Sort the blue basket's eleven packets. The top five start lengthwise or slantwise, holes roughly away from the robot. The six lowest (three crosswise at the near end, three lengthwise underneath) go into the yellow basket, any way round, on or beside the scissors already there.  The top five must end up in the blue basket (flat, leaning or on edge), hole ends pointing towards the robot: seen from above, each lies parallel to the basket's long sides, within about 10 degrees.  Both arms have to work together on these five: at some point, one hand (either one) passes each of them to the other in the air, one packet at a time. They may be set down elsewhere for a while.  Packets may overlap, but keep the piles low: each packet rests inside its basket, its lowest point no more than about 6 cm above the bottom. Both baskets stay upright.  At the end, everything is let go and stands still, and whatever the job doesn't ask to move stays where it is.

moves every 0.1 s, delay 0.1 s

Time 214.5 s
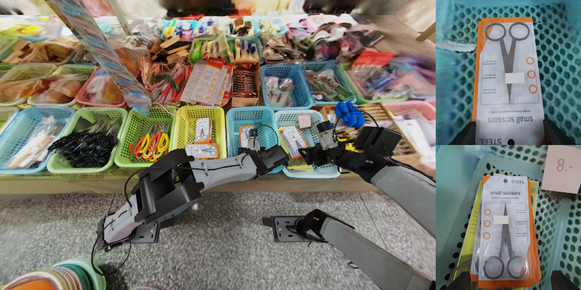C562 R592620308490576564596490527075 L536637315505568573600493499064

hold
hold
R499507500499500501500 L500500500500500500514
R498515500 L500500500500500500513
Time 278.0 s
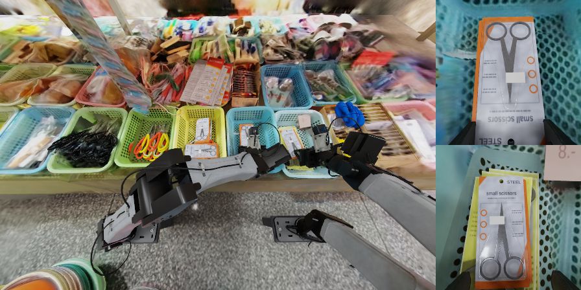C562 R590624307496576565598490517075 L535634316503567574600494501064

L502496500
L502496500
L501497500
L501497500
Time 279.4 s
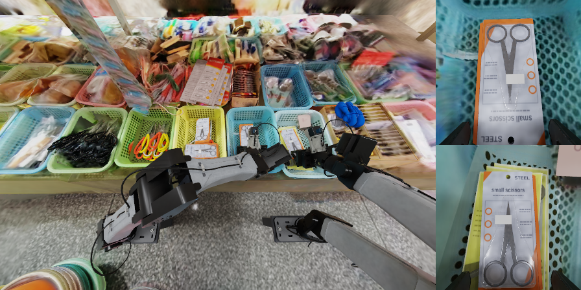C562 R588628308494576564598491519075 L535634316503567574600495501076

R501511498498500502500 L503484501501500497500
R501507498 L503480501502500496500
R500505498 L503477501502500496500
R500504498 L502475501502500496500
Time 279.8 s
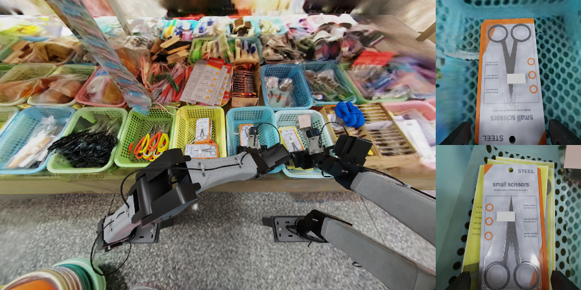C562 R588630308493577564598492520075 L535633316504567574600494501076

R501504498 L502476501502500496500
R501504498 L502478500502500497500
R500504499 L501479500502500497500
R501502499 L501480500502500497500
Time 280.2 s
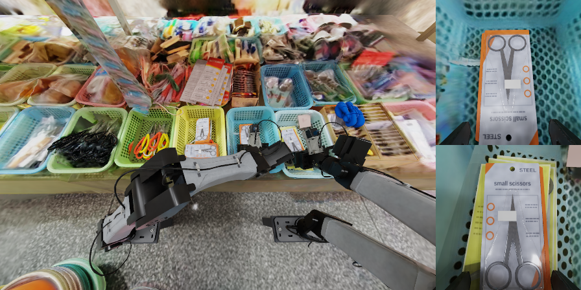C562 R587631307492577563598493520075 L535629316505566575600492501076

R502501499 L501482500502500497500
L501485500
L501488500
L500490500
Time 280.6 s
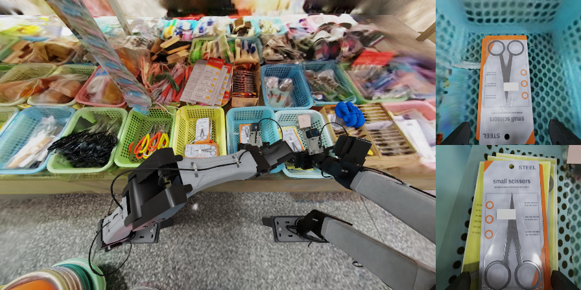C562 R588631307492577563598494520075 L535627316506565575600491501076

L500490500
L500491500
L500494500
hold
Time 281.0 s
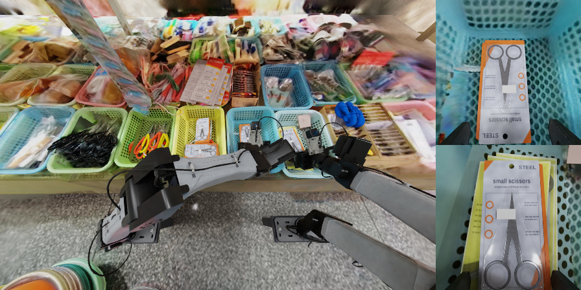C562 R588631307492577563598493520075 L536624316507564576599489501076

L499502499
L499503499
L499502499
L500501500
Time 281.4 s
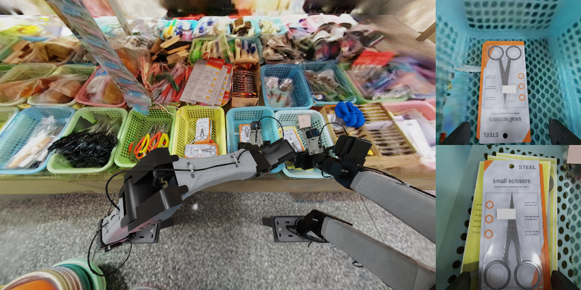C562 R588631307492577563598493520075 L535624316507565576599489501076

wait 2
R500500500500500500494
R500500500500500500494
R500500500500500500488
R500500500500500500488
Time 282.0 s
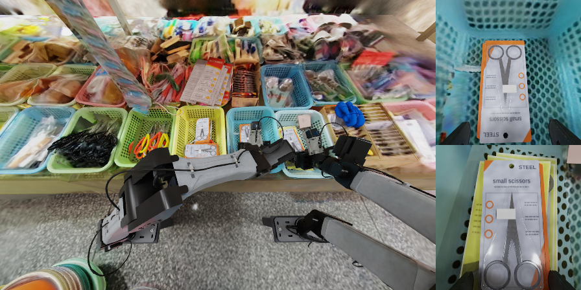C562 R588631307492577563598493520065 L535624316507565576599489500076

R500500500500500500488
R500500500500500500488
R500500500500500500494
R500500500500500500494
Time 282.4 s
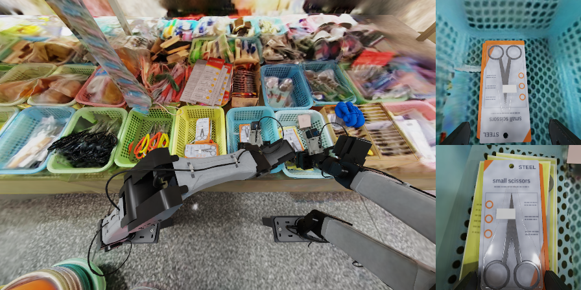C562 R588631307492577563598493520063 L535624316507565576599489500076

R499493501503500500494 L501495500500508500500
R498487501506500499504 L501490500500516500500
R496477501510500498500 L500487499499521501500
R495473501512500498500 L501487498498522502500
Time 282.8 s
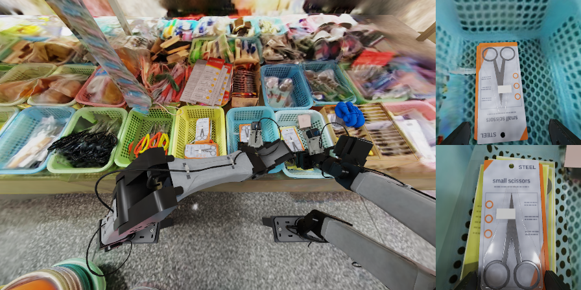C562 R588628307493574566598491520063 L537621315517563576599487489076

R494475501511500499500 L499492501497519503500
R495484500507500501500 L498500501497514504500
R495488500505500501500 L499502501497512503500
R494489500504500501500 L500501500497511501500
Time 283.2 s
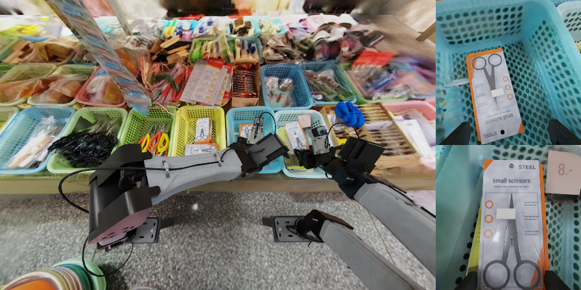C562 R588622308495568573597487519063 L537618315526564573596490474076

R495488500504501501500 L499498501497511500500
R495489500504501501500 L499496502498510499500
R495489500504500501500 L500496502498509499500
R494489500504500501500 L500498502498509500500
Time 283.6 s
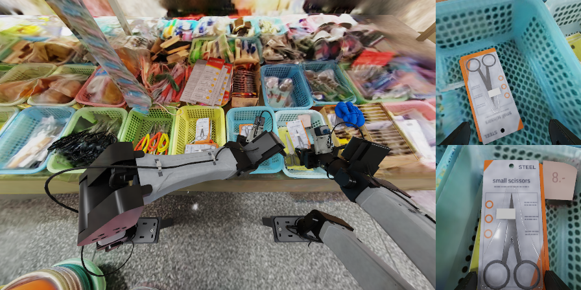C562 R587619308496565576598486517063 L537617315532564570593490466076

R494489501503500501500 L499499502498508500500
R494492501 L499500502498506499500
R495494501 L499500502498504499500
R497494502 L499501502498503499500
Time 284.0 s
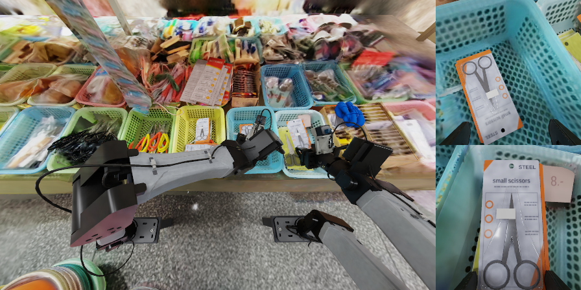C562 R587617307495564576598487517063 L537616314536564568591491461076

R497494502 L498501502498502499500
R497494502 L498501502498501498500
R497494502 L498500502
R497495502
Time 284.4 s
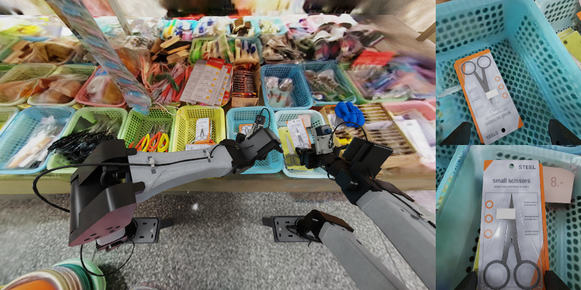C562 R586617307495564577598487517063 L537617315537565566591490460076

R499496502
R500498501
R501498501
R501498501
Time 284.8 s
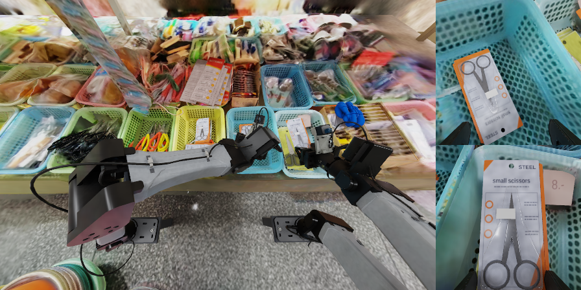C562 R586616308495563577598487517063 L537617315538565566591489459076

R501498501
R501498501
R501498501
R501498501
R501498501
R501498501
R501498501
R499495502500496500500 L498499501500503501500
R496491503499493500500 L497498501499506501500
R493485505499487500500 L495496502499510502500
R490482506499483500500 L495495501499514503500
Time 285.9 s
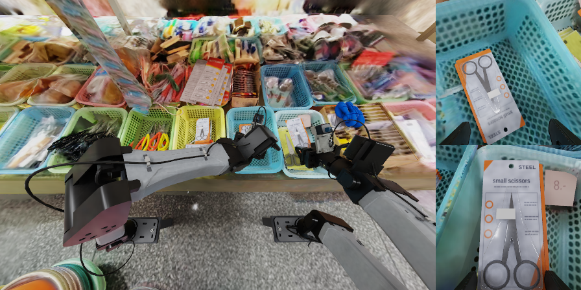C562 R585614308491566575597488522063 L535616316539566564590488457076

R488479507499478501500 L495494499500518504500
R486476507499475501500 L496494498500521504500
R484476509500473500500 L496495497500524505500
R483478509501472500500 L496495496500526505500
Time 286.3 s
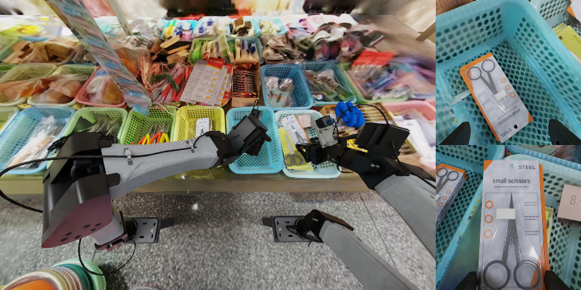C562 R581608309476570567591492542063 L532613317547567557582490444076

R482485509500472500500 L496495495500527505500
R482490509500472500500 L495496493500527505500
R481494509501472500500 L495496492500527505500
R481496509501472500500 L495496492500528505500
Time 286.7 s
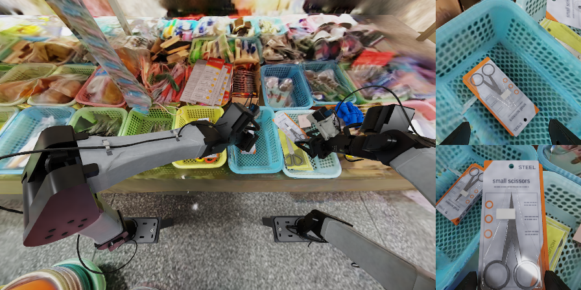C562 R577605311461574554578495563063 L528610319555569546569493428076

R478497509501471500500 L496495493500528505500
R478498510501472499500 L498491495501528503500
R479498509501472499500 L502483497503528501500
R480499509501472500500 L503479498504529500500
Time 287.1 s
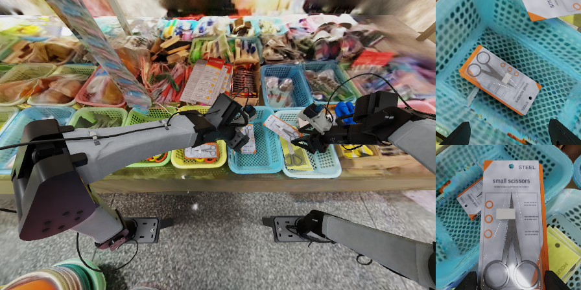C562 R571604312449578538558498581063 L523611318559575530551495414076

R481500509501472500500 L504481498504529499500
R481502509501473500500 L506484499504528499500
R481505508502473500500 L512490498504528499500
R483509508501473499500 L517497498503527499500
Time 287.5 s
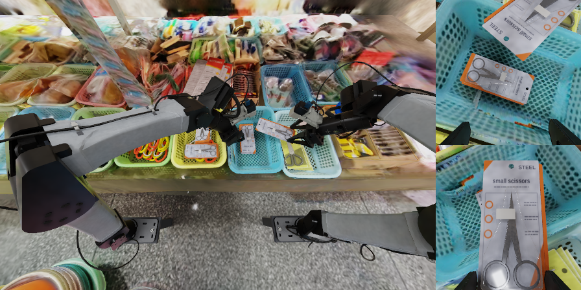C562 R566604315443580521534500594063 L521603318564575518530498405076

R486511506501476499500 L522508497501524500500
R490511505501481499500 L523513497500520500500
R493510503501485500500 L523513497499516500500
R495508502501489500500 L519511497499513499500
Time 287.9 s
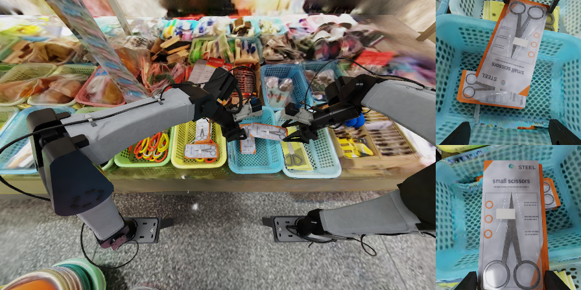C562 R562606316442581508514500599063 L525603318565575508512500401076

R496508502500491501500 L518510496499511499500
R496508501499493501500 L517511495498510500500
R496508501499493501500 L518512495497509500500
R496508500498493501500 L518513496497509500500
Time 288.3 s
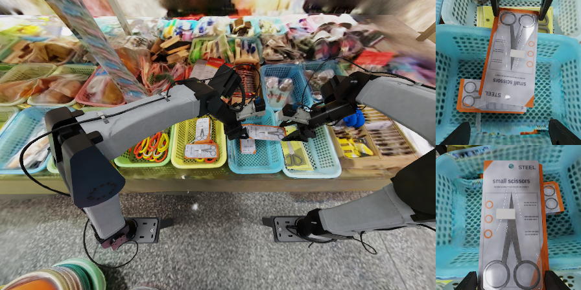C562 R561607317443582505507499600063 L528603319566575505506501400076

R496507500498494501500 L517513495497508500500
R497507501499496501500 L515513494498507500500
R498506500499497501500 L513513493498506500500
R498506500 L512512493497505500500
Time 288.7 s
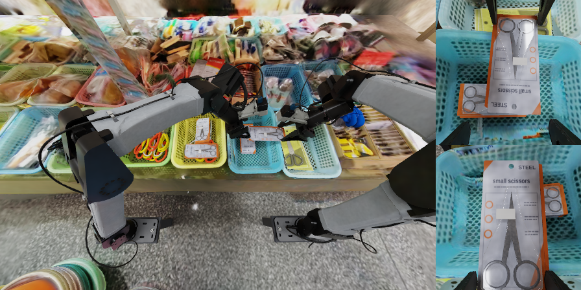C562 R561608317443582503503499600063 L529603320566575503503501400076

R498506500 L512512493497505500500
R498506500498499502500 L512512493497505500500
R498504500 L512513493497505500500
R498502500 L509512493497504500500
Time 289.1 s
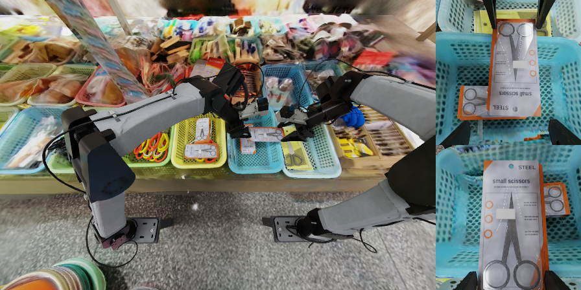C562 R561609317443582501502500600063 L531604319567575501501500400076

L505507495498502500500
L503501498
L501498500
hold
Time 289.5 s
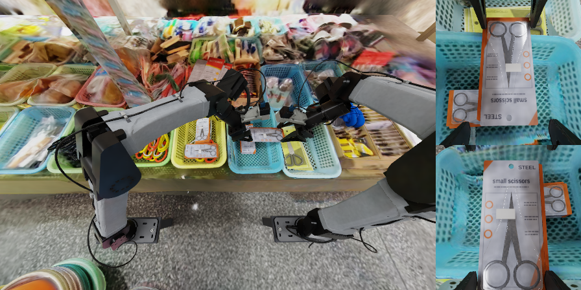C562 R561609317443582501502501600063 L532606318567575498499498400076

hold
hold
hold
hold
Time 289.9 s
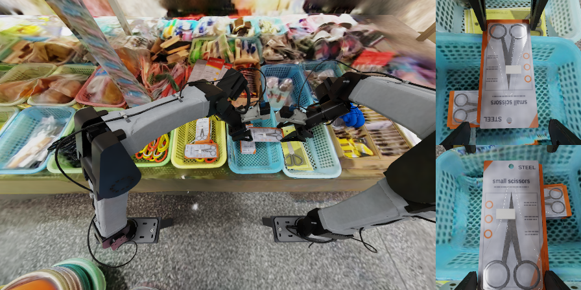C562 R560609317442581501502501600063 L532606318567574498499498400076

L503504500
L506507500
L507510500500500500500
L507511501501500500500
L504508502
L503508502
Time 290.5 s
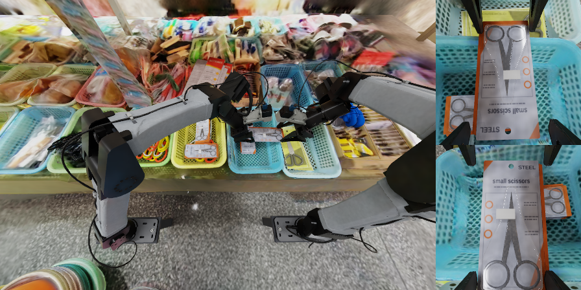C562 R560609317442581501502501600063 L534608318567574498498499400076

L503510502
L504512501500499500500
L503511501
L500509500
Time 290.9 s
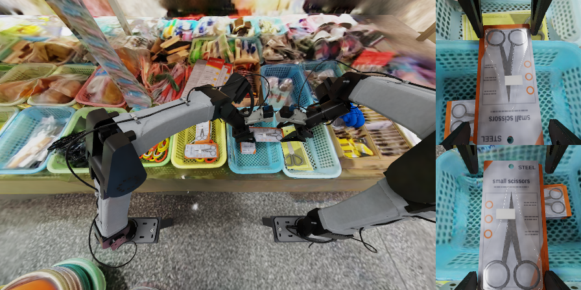C562 R560609317442581501502501600063 L536608318569573499497501400076

L497510499498499502500
L497510500498499502500
L497510500498499502500
L497510500498499502500
L497508500
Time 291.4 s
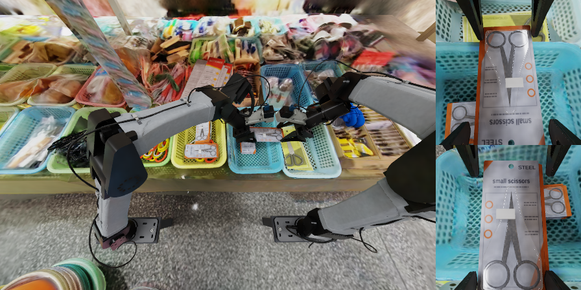C562 R560609317442581501502501600063 L536609318569573499497501400076

L497506499
L497506499
L498504500
L499502501
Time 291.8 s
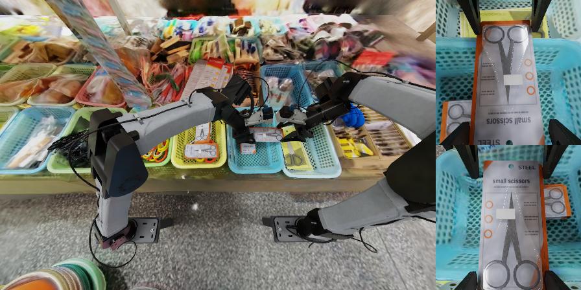C562 R560609317442581501502501600063 L536611318568574498497500400076

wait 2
L499501501500499500494
L499501501500499500494
L499500501500500500488
L500498501501500500488
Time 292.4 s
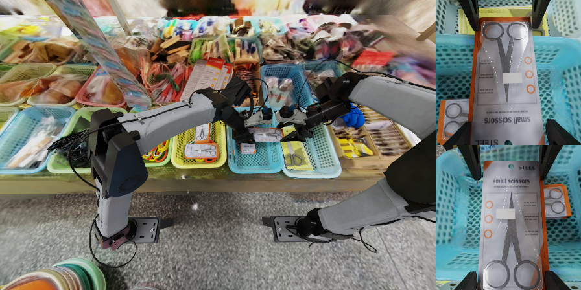C562 R560609316442581500502501600063 L536612318567574498498499400066

L501497501501500500488
L501497501501500500488
L500497501501500500494
L500497501501500500494
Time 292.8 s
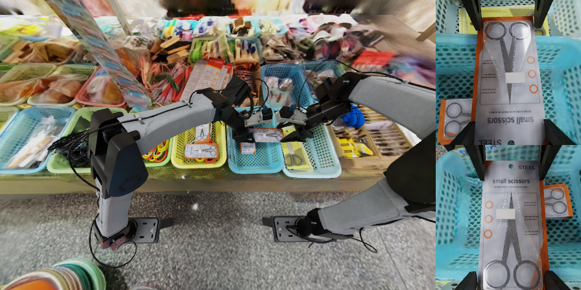C562 R560609316442581500502501600063 L536612318567574498498499400064

L500497501501500500494
L500497501501500500504
L501497501
L500497501
L501497501
L501497501
L501498501
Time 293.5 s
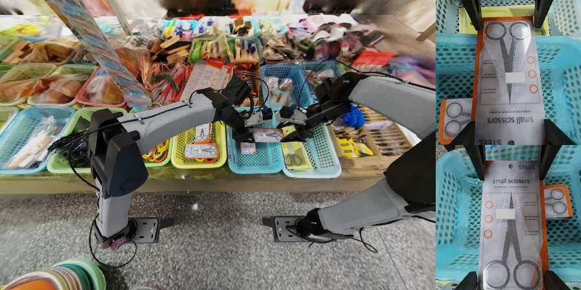C562 R560609316442581500502501600063 L536612318567574498498499400064

L501498501
hold
L501498501
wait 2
R501501499500500500514
R501501499500500500513
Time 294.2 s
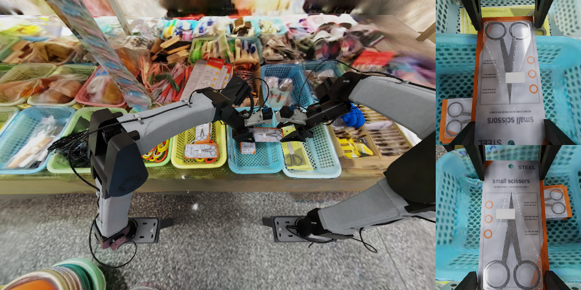C562 R560609317442581500502501600068 L536611318567574499498500400064

R501501499500500500507
L500501498
L500501498
L500502498
R508494498 L500501498
R515487498 L500501498
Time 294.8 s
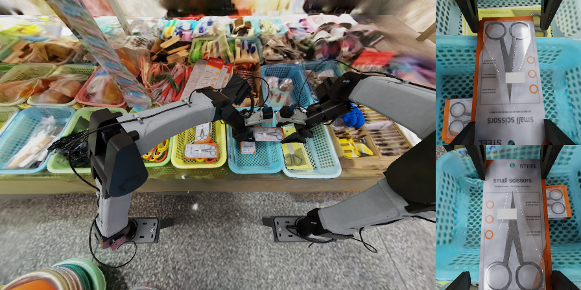C562 R560609317442581500502501600075 L536611318567574499499500400064

R523484495501505499500 L500502498
R530485495502510498500
R530486488501516498500 L500500498499497500500
R528483482501520497500 L500499498499493499500
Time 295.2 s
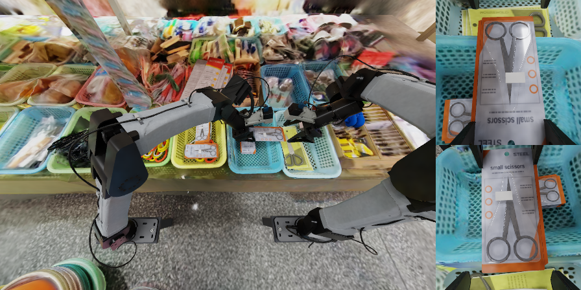C562 R569606316442582505511501599075 L536611319568574500499501400064

R526477478500522497500 L499498497498487500500
R526474479499524497500 L497493496497483500500
R526472479498525498500 L497480498499478498500
R525472477496525499500 L497471500500474497500
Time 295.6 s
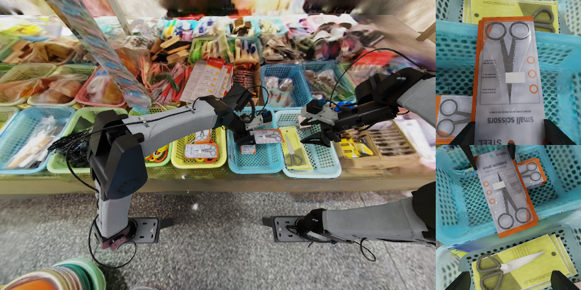C562 R578597311448583521534497594075 L537615317567574506511498401064

R524473476495525499500 L496471501500472497500
R525474478496525499500 L495476501499471498500
R524479481498524498500 L493483502499470498500
R523482484499522498500 L493486503499469498500
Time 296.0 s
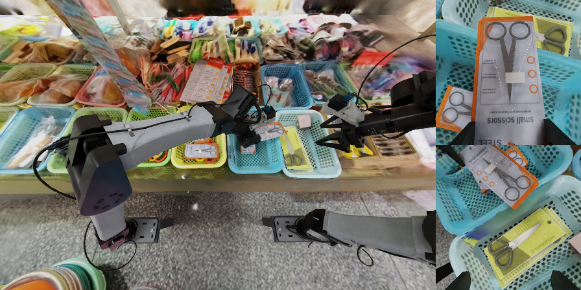C562 R586591305456584530557501582075 L538611316565573522535497406064

R517488486499519498500 L492487504500468498500
R514493487498516499500 L492486504501468497500
R507497489498510500500 L491484505501468497500
R503500491498506500500 L491483506502468496500
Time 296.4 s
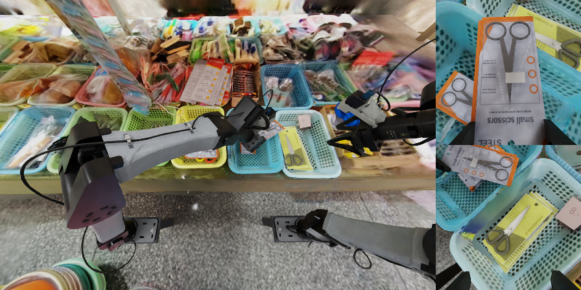C562 R592587303463585537569500572075 L539612315557574537558496419064

R500501493498503501500 L490482507503468496500
R499500493 L490482507503467496500
R499500493 L490483507503467495500
R499500493 L492484508504467495500
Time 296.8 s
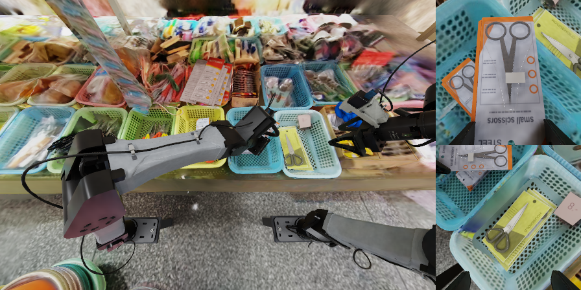C562 R592588302463585537570500571075 L537612314545574551578496437064

R498500494 L494489510505467494500
R498500496 L495500510505467495500
R499500498 L493519509504467497500
L492529509504468498500
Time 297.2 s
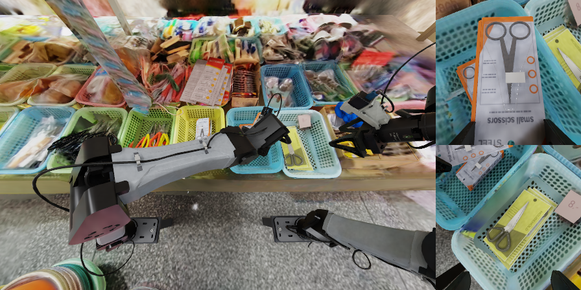C562 R592588301463585537571501570075 L538612314531571563592494461064

L492528509505469498500
L492523509505470497500
L494509509506477496500
L496504508507480495500
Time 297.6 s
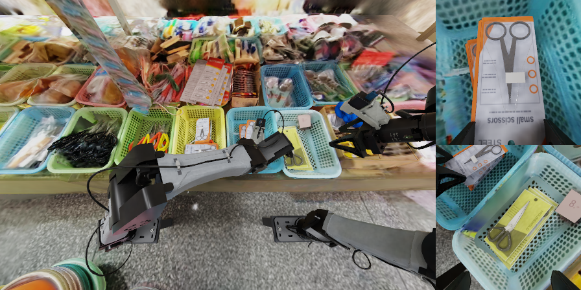C562 R592588301463585537571501570075 L536624314514571569599496484064

L496503508507482496500
L496507507506486498500
L496510506505490499500
L496508505504494500500
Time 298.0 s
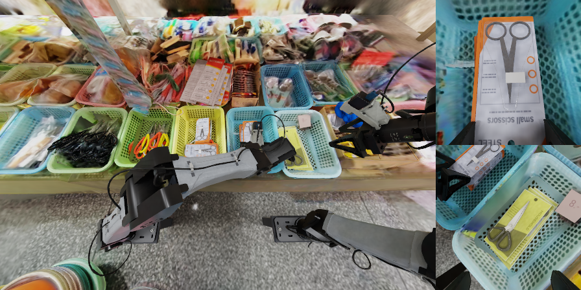C562 R592588301463585537571501570075 L536628315508569572600493496064

L496504505504495500500
L497504505505496500500
L496507504504497501500
L494510503504497503500
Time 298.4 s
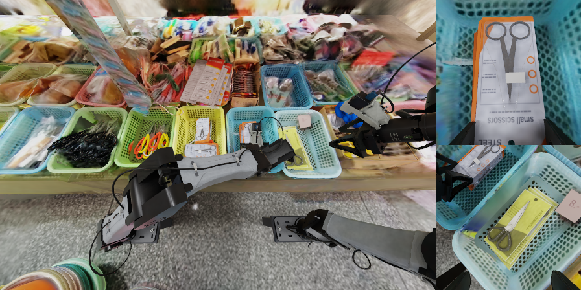C562 R592588301463585537571501570075 L537628316509568573599490497064

L492513502503497504500
L491514502503497504500
L491512501503497504500
L490509501503497504500
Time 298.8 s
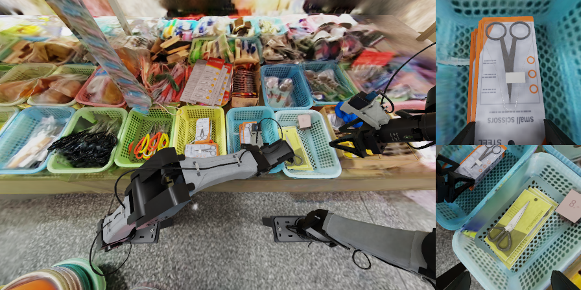C562 R592588301463585537571501570075 L537630316509568573599490497064

L491507502503497504500
L491507502503497504500
L492506502503497504500
L493506501502498503500
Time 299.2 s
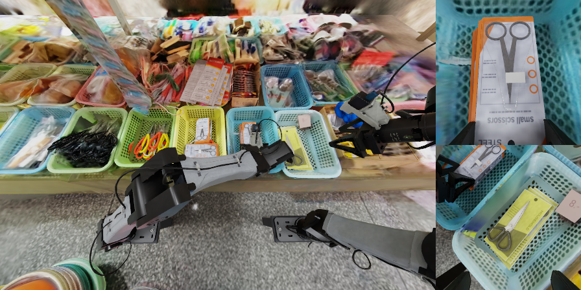C562 R592588301463585537571501570075 L536630316507567574600491498064

L495504500501498502500
L497501500
hold
hold
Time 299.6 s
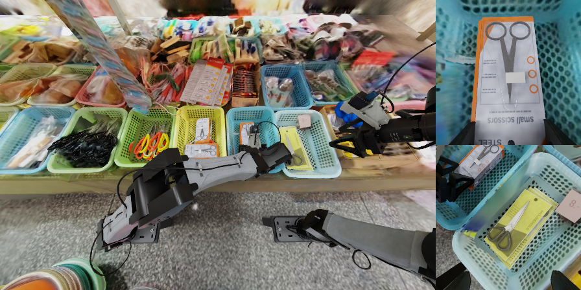C562 R592588301463585537571501570075 L535631316505566575600493500064

hold
L500500500500501501514
L501500500500501500513
L501500500500501500507
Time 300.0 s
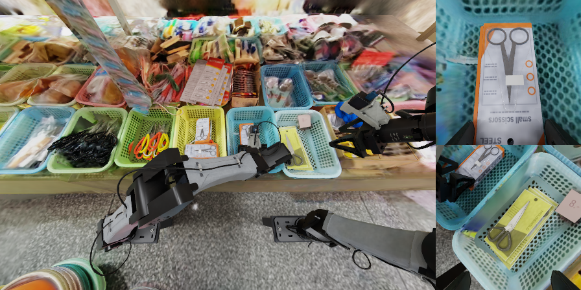C562 R592588301463585537571501570075 L535631316504566575600493500076

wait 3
L500495500
L500490500501500499500
L501481500502500497500
L501472500502500496500
L496458498499502495500
L493444496495504494500
